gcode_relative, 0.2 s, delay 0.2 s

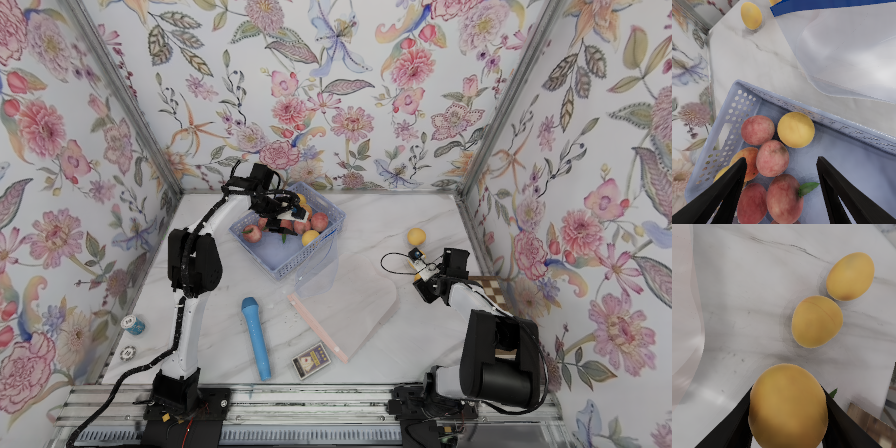R 320 -334 49, 57 9 -82, 51 -82 26, 55. L 494 63 122, 11 -66 -75, -88 29 -38, 73. Camera -139 -56 880, 64 -1 -77, 0 -100 0

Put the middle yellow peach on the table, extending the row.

T1 G91 G1 X1.0 Y0.0 Z-0.3 A0.0 B0.0 C0.0 S43.0
T2 G91 G1 X0.4 Y0.4 Z0.0 A0.2 B0.1 C0.1 S72.4
